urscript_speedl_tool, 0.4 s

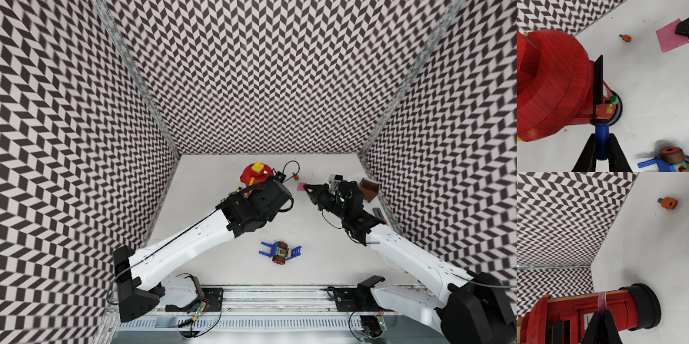R 188 590 396, -53 34 78, 37 92 -15, 6. L 23 541 322, 17 69 70, 85 26 -46, 12. Camera 797, -1 78 63, 100 1 0

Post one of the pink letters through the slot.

speedl(in_tool([-0.147, -0.003, -0.007, 0.29, -0.05, 0.27]), a=5) # right
rq_move(255) # right
speedl(in_tool([0.000, 0.000, 0.000, 0.00, 0.00, 0.00]), a=5) # left
rq_move(235) # left
